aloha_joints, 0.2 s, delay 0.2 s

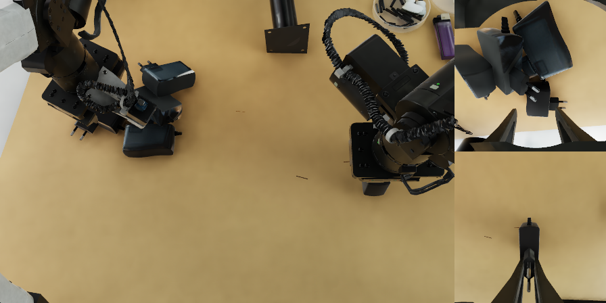R joints 40 89 59 -51 6 39, 238 -134 75, 18 2 -98, 1 -100 -1, 14. L joints -8 104 73 -53 -1 110, 347 267 63, 10 1 -99, -88 46 -9, 57. Camera -4 0 701, 38 10 -92, 3 -99 -10
[-0.136, 1.822, 1.278, -0.929, -0.022, 1.919, 0.60, 0.697, 1.561, 1.025, -0.881, 0.105, 0.674, 0.15]

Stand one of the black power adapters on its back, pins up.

[-0.139, 1.903, 1.272, -0.919, -0.025, 1.900, 0.60, 0.684, 1.566, 1.009, -0.877, 0.102, 0.661, 0.00]
